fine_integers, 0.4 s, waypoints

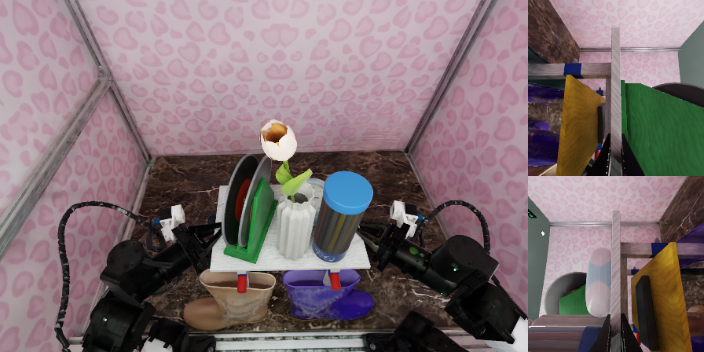R 169 -127 374, 63 77 -2, -3 0 -100, 8. L 170 150 375, 63 -78 -3, 3 -2 100, 8. Camera -119 55 892, 64 1 -77, -1 -100 -2
16922,-12664,37366,-15166,5614,-5158,800,16980,15027,37463,15308,5475,5169,818

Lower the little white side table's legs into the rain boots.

16753,-12760,36424,-14976,5280,-5340,0,16854,14943,36327,15144,5210,5290,0
